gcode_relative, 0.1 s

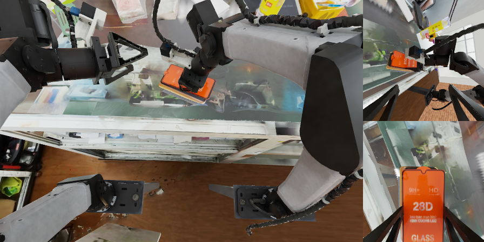R 353 14 37, 11 36 -93, 93 -35 -3, 73. L 297 134 201, 40 -81 -43, -16 -53 84, 93. Camera 50 20 556, 30 1 -95, 4 -100 0

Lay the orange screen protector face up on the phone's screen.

T1 G91 G1 X-1.3 Y2.2 Z-0.5 A0.2 B-0.1 C0.1 S62.1
T2 G91 G1 X0.0 Y0.0 Z0.0 A0.0 B0.0 C0.0 S93.1
